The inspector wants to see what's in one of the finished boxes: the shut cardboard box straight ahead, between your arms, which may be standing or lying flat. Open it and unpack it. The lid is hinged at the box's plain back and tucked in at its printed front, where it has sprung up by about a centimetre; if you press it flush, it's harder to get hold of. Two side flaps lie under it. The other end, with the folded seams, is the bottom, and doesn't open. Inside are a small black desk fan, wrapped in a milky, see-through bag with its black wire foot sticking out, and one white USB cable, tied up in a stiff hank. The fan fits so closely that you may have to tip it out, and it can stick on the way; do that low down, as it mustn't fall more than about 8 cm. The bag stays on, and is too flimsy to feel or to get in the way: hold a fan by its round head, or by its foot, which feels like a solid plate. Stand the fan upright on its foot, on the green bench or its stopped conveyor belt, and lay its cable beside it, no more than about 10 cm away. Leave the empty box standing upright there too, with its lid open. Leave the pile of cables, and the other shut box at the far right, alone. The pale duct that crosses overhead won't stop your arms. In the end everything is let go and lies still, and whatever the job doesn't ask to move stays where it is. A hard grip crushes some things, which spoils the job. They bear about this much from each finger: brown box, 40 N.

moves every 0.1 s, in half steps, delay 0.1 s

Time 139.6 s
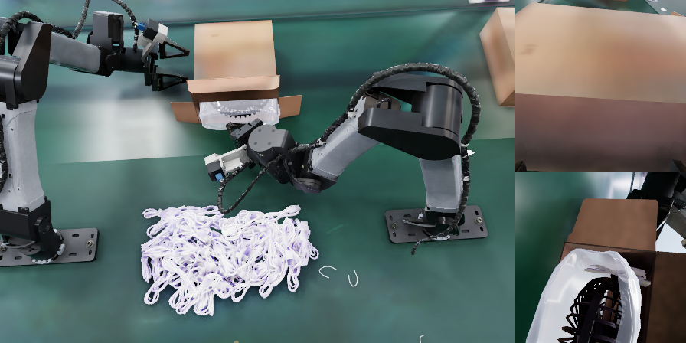C564 R483685370438531572478405522000 L457686413598521503505492401085

R494494505503506506500
R498494504503504506500
R500494504
hold
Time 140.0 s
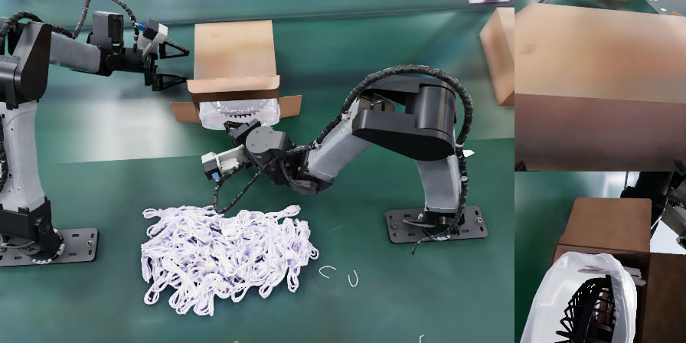C564 R482684370439528574481404521000 L457686413598521503505492401085

hold
hold
hold
hold
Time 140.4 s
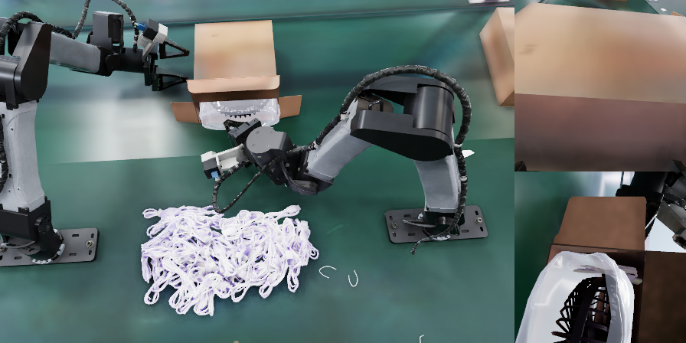C564 R482684371439527575482404520000 L457686413598521503505492401085

hold
R506506502496506498500 L498500530502500500474
R512508505496510496500 L495500560504500502473
R513510507494512496500 L492502570504500502486
R517514507492516495500 L486524575502500504473
